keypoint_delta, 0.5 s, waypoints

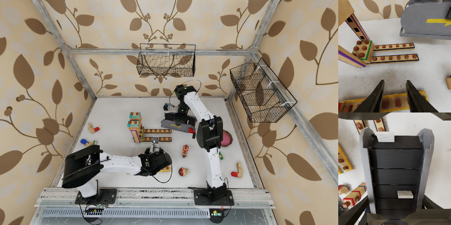R 64 727 525, -14 99 0, 28 4 96, 82. L -82 784 355, 2 55 84, 100 6 -6, 47. Camera 867, 0 78 63, 100 0 0

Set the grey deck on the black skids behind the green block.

R402507462519503522464494481 L502497504501482513492488506
